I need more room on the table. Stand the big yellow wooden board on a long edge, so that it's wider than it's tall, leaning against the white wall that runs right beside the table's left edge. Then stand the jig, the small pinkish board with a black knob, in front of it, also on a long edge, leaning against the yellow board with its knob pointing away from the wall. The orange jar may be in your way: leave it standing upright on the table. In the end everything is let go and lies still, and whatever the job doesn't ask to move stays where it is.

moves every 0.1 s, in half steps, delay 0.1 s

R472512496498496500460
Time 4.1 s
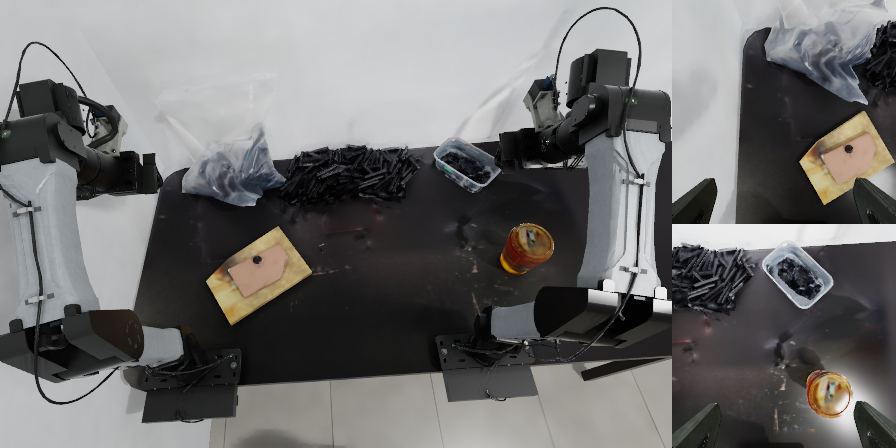C559 R588634370498589546600499507092 L408637357497590543599499511092

R445524493498492500460
R427532488498490500469
R449514489502496500486
R451512487504498498493
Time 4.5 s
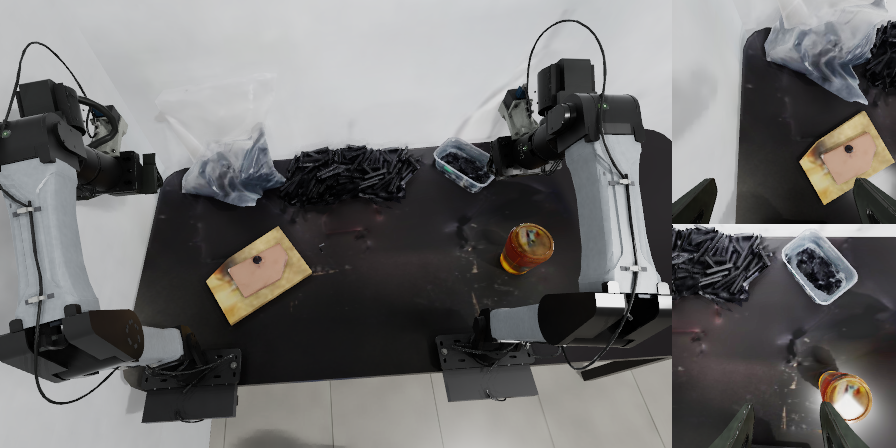C559 R579639369494590542599500514043 L408637357497590543599499511092

R443516489504496498500
R429524486502494500500
R453514491
R453514491502500500500
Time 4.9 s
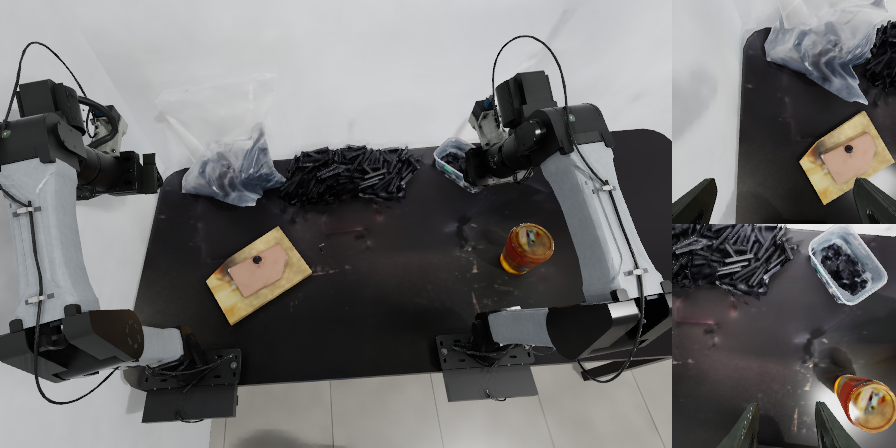C559 R568644368492591540598499521040 L408637357497590543599499511092

R445518491502498500500
R429524488502494500500
R453518493
R451520493502500500500
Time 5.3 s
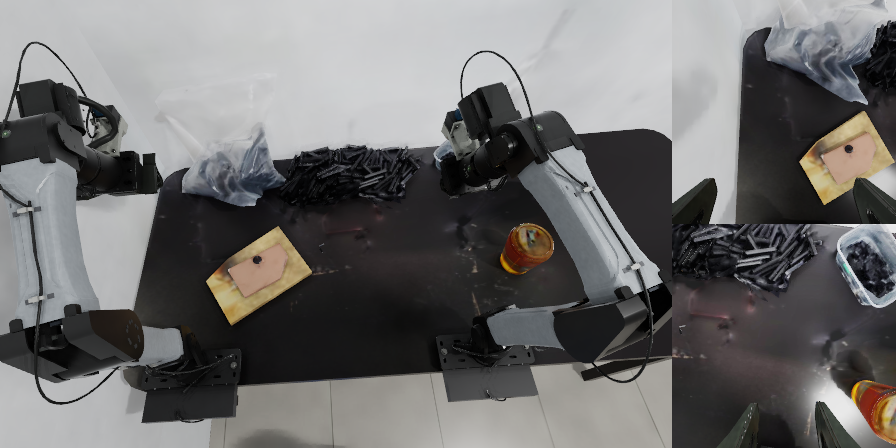C559 R558648366490592539596499527040 L408637357497590543599499511092

R444524495500498500500
R429532492498494498500
R450526497
R450526497500498498500
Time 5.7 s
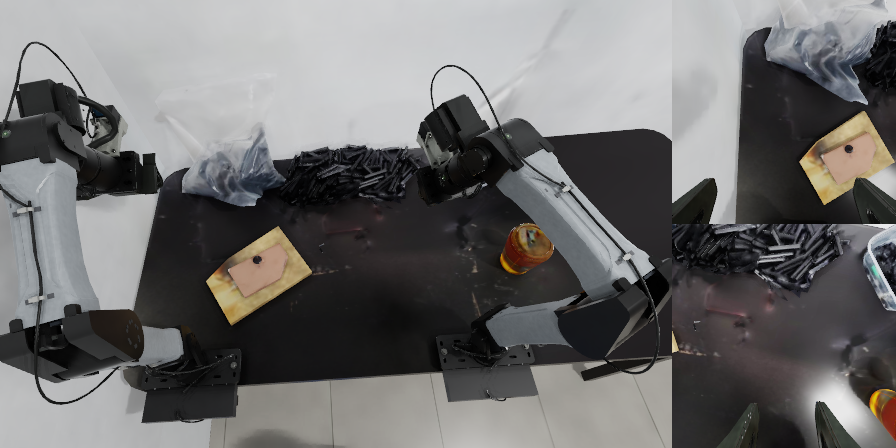C559 R547652364488592537595499533040 L408637357497590543599499511092

R442526498500498500500
R427534492498494498500
R448528495
R448526495500496498500
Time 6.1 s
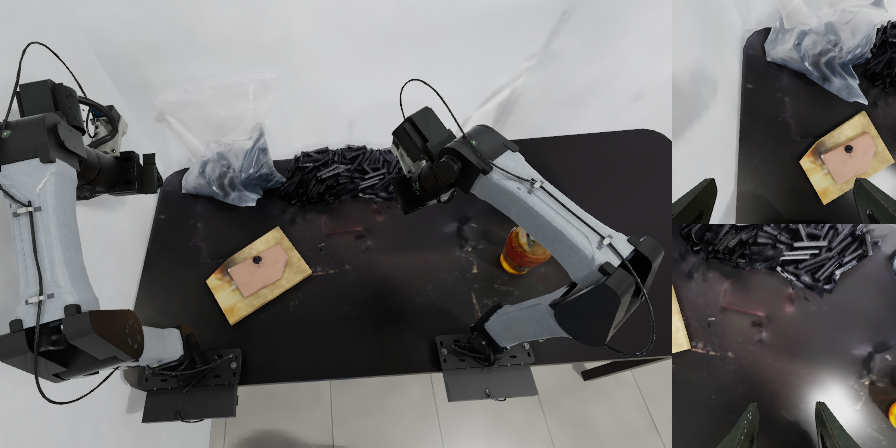C559 R537656363487593535593499538040 L408637357497590543599499511092

R440524496500496500500
R425530493498492498500
R446524495
R440514500502496500500
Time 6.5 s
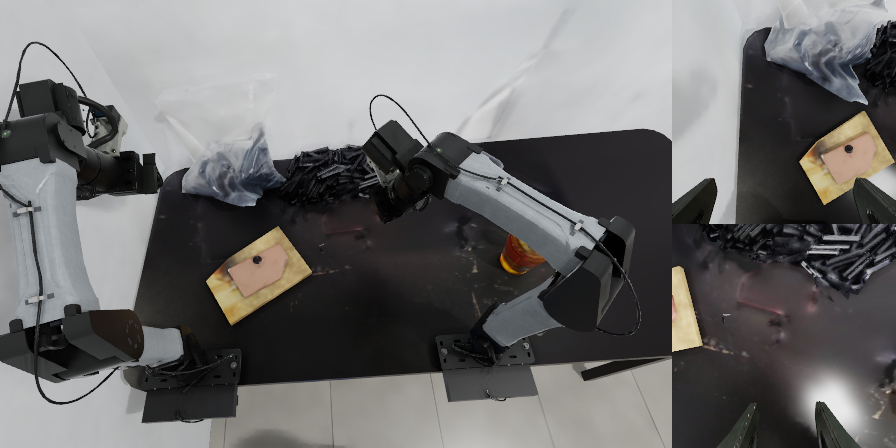C559 R527662361487594531590499543040 L408637357497590543599499511092

R430506500504494504500
R414508499504490504500
R434500504504494504500
R432496504504494506500
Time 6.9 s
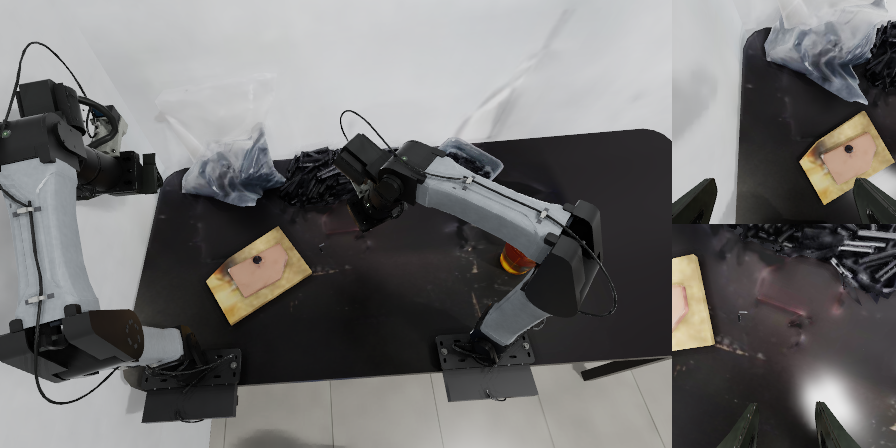C559 R517668359487595528588498548040 L408637357497590543599499511092

R422494503504492506500
R406500500504488506500
R428498500502492504500
R428498500502492504500
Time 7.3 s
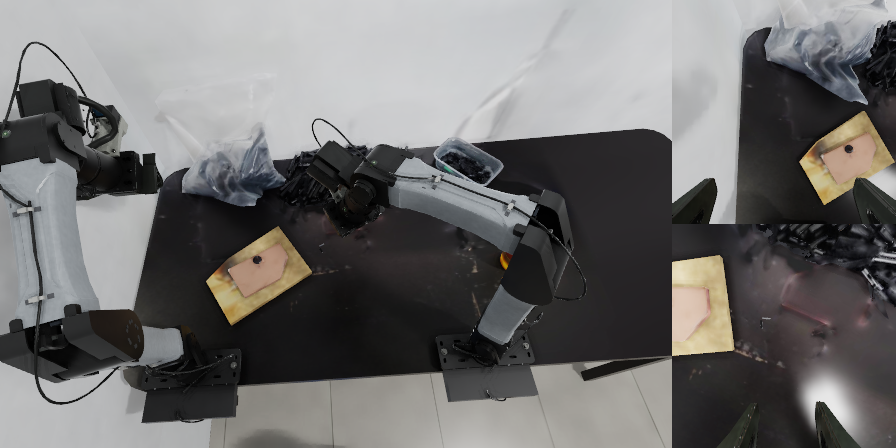C559 R506670358486595526584498553040 L408637357497590543599499511092

R418494501502492506500
R405500494500488504500
R430502494500492502500
R429502492500490504500
